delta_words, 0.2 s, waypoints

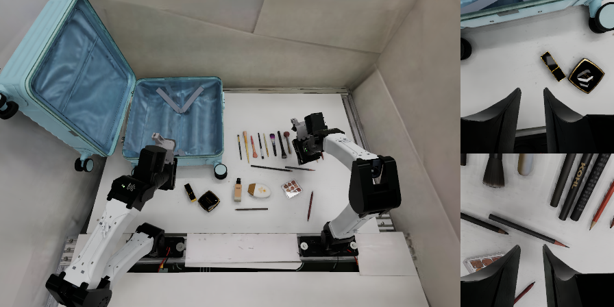R 292 903 497, -11 94 34, 94 0 33, 28. L -210 777 364, 11 74 66, 98 1 -17, 28. Camera 965, 0 86 51, 100 0 0

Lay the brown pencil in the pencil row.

R left 35 up 13 near 25 tipaway 2 ccw 12 tipleft 2 open 1 L right 0 open 1
